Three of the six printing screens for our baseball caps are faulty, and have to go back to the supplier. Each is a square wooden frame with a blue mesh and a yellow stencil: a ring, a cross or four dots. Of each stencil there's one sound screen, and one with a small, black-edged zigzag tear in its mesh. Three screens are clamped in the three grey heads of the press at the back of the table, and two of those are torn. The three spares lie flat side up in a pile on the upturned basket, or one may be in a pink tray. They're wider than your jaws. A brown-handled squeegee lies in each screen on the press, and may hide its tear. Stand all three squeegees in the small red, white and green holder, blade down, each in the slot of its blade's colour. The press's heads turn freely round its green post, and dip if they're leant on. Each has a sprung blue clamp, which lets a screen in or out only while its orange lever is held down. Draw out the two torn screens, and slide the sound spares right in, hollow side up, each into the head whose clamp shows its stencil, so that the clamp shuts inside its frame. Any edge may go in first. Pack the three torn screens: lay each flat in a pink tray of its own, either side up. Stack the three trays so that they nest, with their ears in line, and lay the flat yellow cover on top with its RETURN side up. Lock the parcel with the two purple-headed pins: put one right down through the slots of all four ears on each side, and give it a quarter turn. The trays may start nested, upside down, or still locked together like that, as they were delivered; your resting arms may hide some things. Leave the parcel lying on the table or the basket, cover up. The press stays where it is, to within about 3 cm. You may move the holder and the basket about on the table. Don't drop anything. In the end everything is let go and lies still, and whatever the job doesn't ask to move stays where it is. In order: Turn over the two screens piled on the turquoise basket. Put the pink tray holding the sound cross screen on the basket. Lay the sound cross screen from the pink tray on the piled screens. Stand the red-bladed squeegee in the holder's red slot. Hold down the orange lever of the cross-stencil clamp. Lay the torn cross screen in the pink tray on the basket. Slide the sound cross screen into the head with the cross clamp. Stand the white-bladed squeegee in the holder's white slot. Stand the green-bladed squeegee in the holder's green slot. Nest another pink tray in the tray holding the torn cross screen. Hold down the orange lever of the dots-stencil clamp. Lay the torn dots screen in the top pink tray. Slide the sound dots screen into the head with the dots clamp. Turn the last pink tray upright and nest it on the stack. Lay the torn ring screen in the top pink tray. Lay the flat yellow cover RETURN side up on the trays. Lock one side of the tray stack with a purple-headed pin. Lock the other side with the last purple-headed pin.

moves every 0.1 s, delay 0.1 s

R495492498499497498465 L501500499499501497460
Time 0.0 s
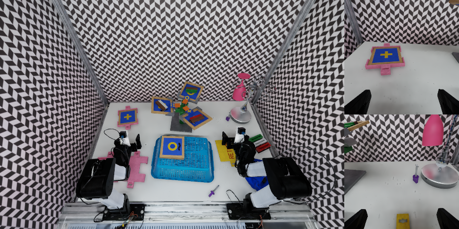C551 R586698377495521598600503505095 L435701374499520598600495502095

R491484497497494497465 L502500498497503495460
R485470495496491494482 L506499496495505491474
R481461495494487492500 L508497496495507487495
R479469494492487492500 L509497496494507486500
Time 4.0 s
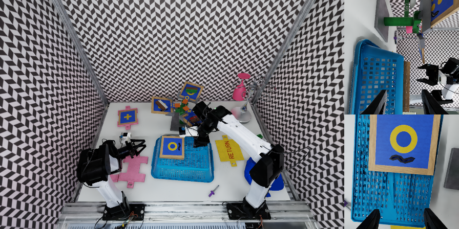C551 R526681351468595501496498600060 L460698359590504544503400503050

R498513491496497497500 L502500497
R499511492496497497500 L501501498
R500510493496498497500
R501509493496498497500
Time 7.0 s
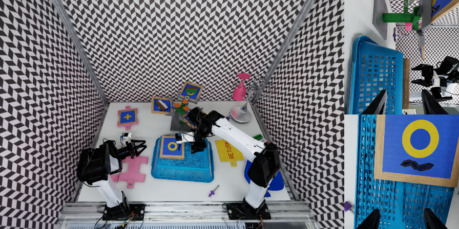C551 R523689347472596495495504600060 L461698358590503543502400503050

R498504500503503501500
R498505499502503500500
R498505500502503500500
R498505500502503501500
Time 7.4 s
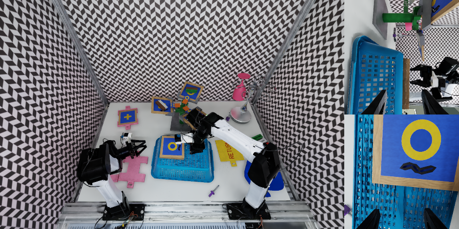C551 R522690347471596496496503600060 L461698358590503543502400503050

R499507500502503500500
R498508500502502500500
R498504500502502500500
R499506501
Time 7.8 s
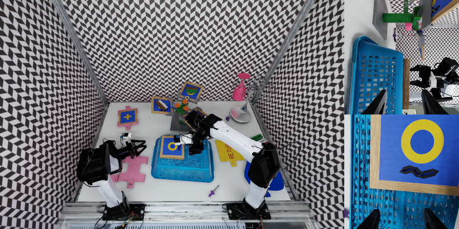C551 R520693346471596496496503600060 L461698358590503543503400503050

R500508501
R500510500
R500508500
R500509500
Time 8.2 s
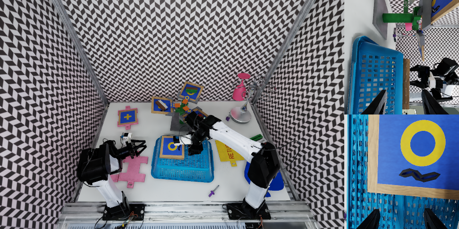C551 R520694346470595497497502600060 L461698358590503543503400503050

R501510501
R502511500
R502510501
R502510501
